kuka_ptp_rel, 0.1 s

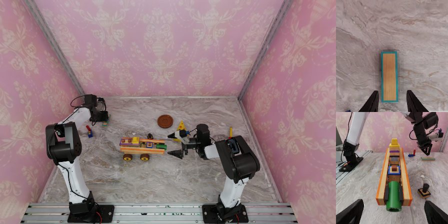R joints 16 104 37 47 -74 -20, 293 -58 121, 0 99 -11, 100 0 0, 92. L joints 8 122 93 -32 4 8, 517 364 58, 48 0 -88, -3 -100 -1, 41. Camera -114 -57 872, 64 1 -77, 0 -100 -1

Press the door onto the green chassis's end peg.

R: GRIP(92.8)
L: PTP_REL {A1 -0.02, A2 -0.05, A3 0.04, A4 -0.11, A5 0.00, A6 -0.04}
L: GRIP(41.5)
